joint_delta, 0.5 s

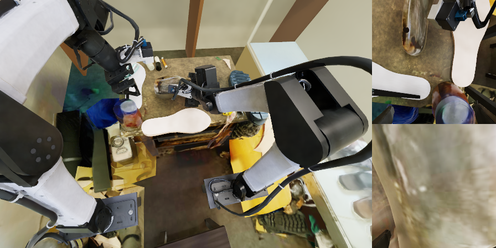R joints 14 103 45 18 0 -70, 435 -123 49, 74 18 -64, 67 -19 72, 91. L joints -12 115 110 -79 23 68, 384 86 175, 3 -39 -92, -99 -16 4, 92. Camera 43 6 557, 39 -15 -91, -18 -98 9

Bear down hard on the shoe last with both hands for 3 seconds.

R502335476343519531501 L503495504504500500500
